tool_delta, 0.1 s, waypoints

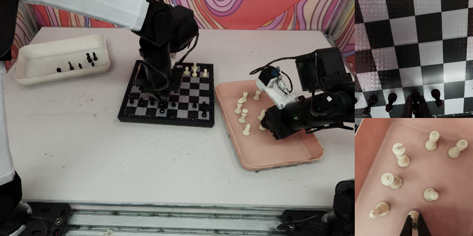R 217 449 378, -28 82 51, 88 0 48, 8. L -37 437 451, 3 98 19, 98 1 -21, 7. Camera 483, 0 75 66, 100 0 0

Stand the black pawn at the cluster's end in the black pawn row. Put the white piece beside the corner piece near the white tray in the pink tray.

R499500499500500499495 L497499503500500500497
